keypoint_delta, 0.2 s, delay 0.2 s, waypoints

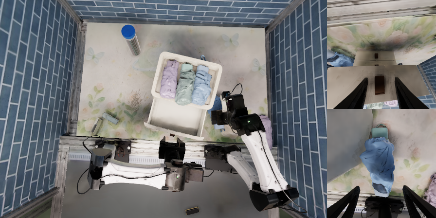R 286 797 61, 0 98 20, 100 -2 10, 89. L 30 722 -57, 0 83 55, -99 -6 10, 56. Camera 926, -1 99 11, 100 1 0

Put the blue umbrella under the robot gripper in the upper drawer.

R498534508496501500505500498 L499500500497501501505501499
